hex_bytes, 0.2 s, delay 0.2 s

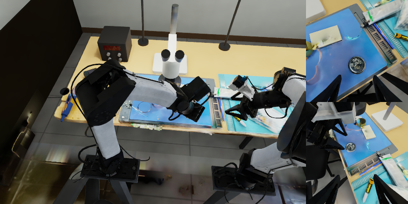R 305 604 454, -61 71 35, 50 0 87, 76. L 155 662 473, 33 83 45, 81 0 -58, 71. Camera 722, 0 79 61, 100 0 0

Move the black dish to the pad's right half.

8008008008008008003367FD8048088008008003D7
